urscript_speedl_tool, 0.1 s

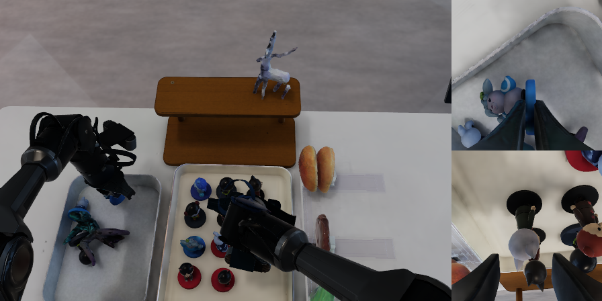R 21 780 353, 11 86 50, -97 -2 24, 40. L -255 793 406, 10 99 4, 79 -6 -60, 7. Camera 866, -4 85 53, 100 4 0

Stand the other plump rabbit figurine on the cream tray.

speedl(in_tool([-0.011, 0.019, -0.057, -0.12, 0.18, 0.31]), a=5) # right
rq_move(81) # right
speedl(in_tool([0.001, 0.061, -0.018, 0.24, 0.23, 0.57]), a=5) # left
rq_move(255) # left
